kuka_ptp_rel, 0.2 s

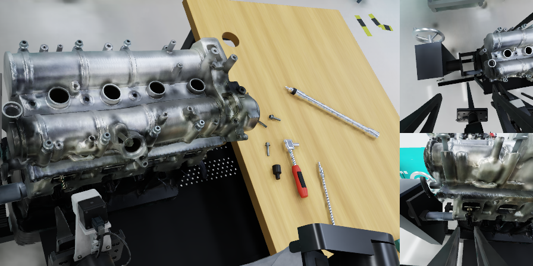R joints 77 105 42 29 61 30, 224 110 102, 94 20 -28, 21 -98 0, 27. L joints 13 77 97 -85 8 12, 270 274 307, 44 -2 -90, 0 -100 2, 92. Camera 1 214 740, 44 -44 -78, -22 -90 38

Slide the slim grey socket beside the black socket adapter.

R: PTP_REL {A1 0.00, A2 0.02, A3 0.05, A4 -0.08, A5 -0.05, A6 0.16}
R: GRIP(26.5)
